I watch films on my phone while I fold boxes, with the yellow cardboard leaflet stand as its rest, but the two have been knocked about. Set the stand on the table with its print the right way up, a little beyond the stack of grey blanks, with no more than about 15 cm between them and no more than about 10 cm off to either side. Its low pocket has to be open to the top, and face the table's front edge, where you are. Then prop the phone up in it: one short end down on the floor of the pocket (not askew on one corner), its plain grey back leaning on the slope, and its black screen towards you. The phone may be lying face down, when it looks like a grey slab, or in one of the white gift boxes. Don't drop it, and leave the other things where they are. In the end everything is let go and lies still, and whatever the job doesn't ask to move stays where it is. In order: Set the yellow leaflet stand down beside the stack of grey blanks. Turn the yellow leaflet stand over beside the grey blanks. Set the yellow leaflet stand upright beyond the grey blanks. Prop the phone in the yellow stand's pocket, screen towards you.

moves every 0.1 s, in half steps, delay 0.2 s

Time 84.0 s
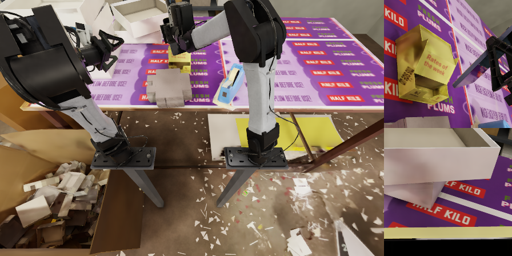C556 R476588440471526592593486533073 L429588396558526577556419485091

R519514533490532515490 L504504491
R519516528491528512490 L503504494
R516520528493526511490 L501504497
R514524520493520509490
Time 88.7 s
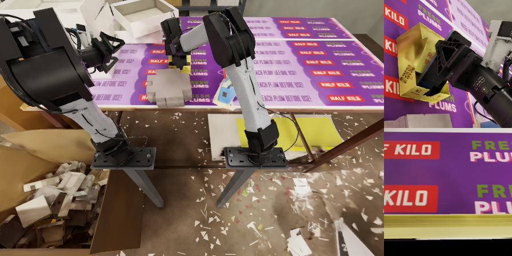C556 R481615449498549587600498504073 L430588395558526578557420484091

R500508500
R502508499
R501508497
R501508497
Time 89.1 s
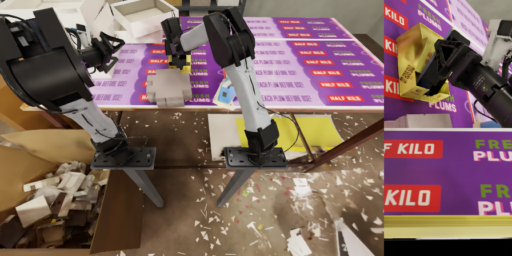C556 R480616449496549587600499505073 L430588395558526578557420484091

R501506497
R501506497
R502506499
R502506499
R501506497
R502506499
R502506499499500498520
R501506497499500498520
R502500499499500498513
R503478501
R503478501
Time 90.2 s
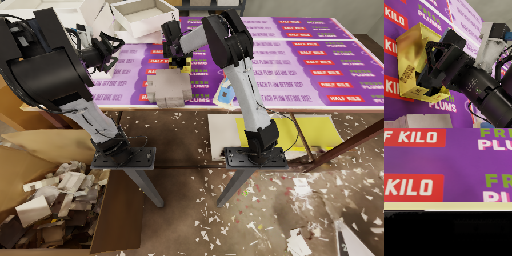C556 R480619449495551586600500506091 L430588395558526578557420484091

R503478501
R503476485502500496500
R500474468500498496500
R502450460
R496424458504500500500
R490390464512500505500
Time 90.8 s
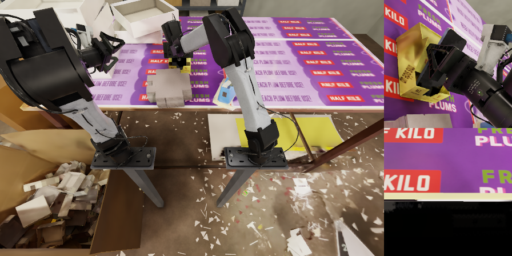C556 R481620447496554584600498506091 L430588395558526578557420484091

R492364470517502509500
R500380477516504507500
R509408481512506505500
R508442486508506502500
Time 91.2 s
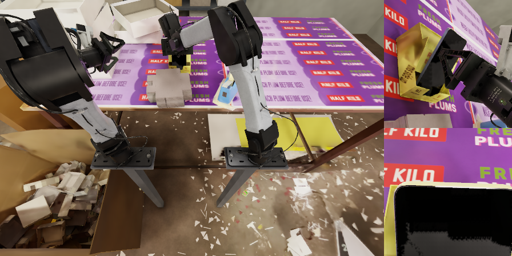C556 R480610441495554584600497508091 L430588395558526578557420484091

R506462490506506503500
R500466493507504505500
R499464494507504505500
R499466494507504505500
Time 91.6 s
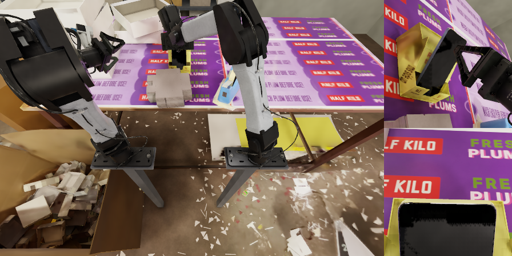C556 R481605440496553585600497506091 L430588395558526578557420484091

R499464494507504505500
R499466494506502503500
R501472497506502503500
R502486499
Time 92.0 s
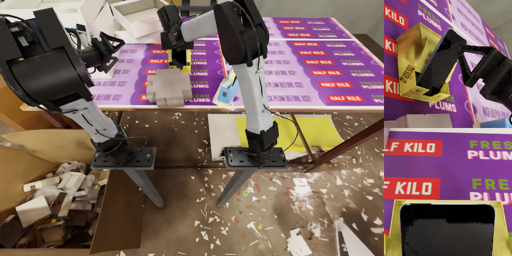C556 R481602439497551586600498505091 L430588395558526578557420484091

hold
R498506501
R498504501
R498504501
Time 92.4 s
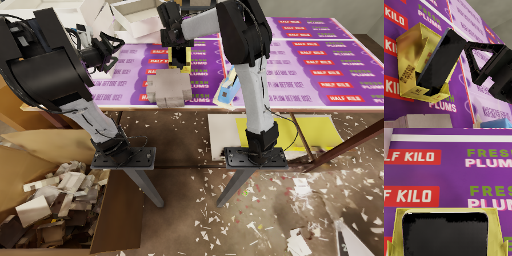C556 R481600439497550587600499504091 L430588395558526578557420484091

R498504501
R498504501
R498504501
hold
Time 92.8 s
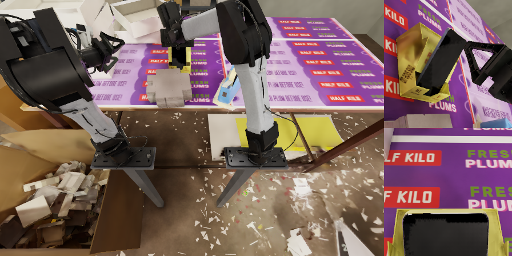C556 R481600439497550587600499504091 L430588395558526578557420484091

R498504501
R498504501
R498504501
R498504501
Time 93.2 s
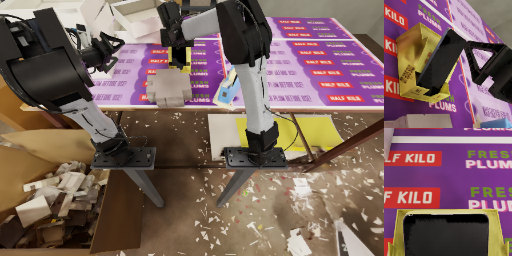C556 R481600439497550587600499504091 L430588395558526578557420484091

R498504501
hold
hold
hold
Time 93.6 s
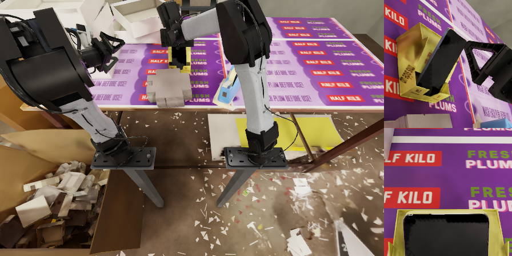C556 R481600439497550587600499504091 L430588395558526578557420484091

hold
hold
hold
hold
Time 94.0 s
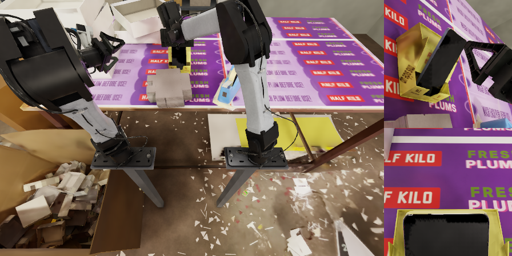C556 R481600439497550587600499504091 L430588395558526578557420484091

done
